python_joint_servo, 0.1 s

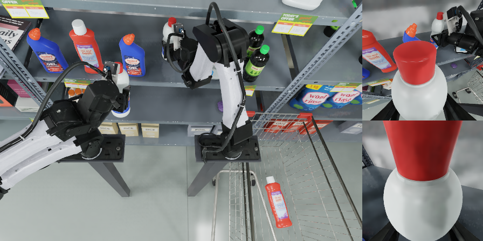R joints 25 129 41 74 5 1, 454 -33 -275, 91 34 -22, 35 -94 -1, 64. L joints -55 9 13 -39 -34 -20, 177 142 -193, 85 -24 -48, -27 -96 -1, 61. Camera -253 10 476, 42 -9 -90, -2 -100 9
right.servo_j([0.433, 2.248, 0.723, 1.294, 0.079, 0.022])
right.gripper.move(0.064)
left.servo_j([-0.955, 0.160, 0.222, -0.684, -0.586, -0.357])
left.gripper.move(0.061)

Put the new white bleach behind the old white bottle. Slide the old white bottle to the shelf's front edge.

right.servo_j([0.421, 2.262, 0.710, 1.311, 0.064, 0.007])
right.gripper.move(0.024)
left.gripper.move(0.020)
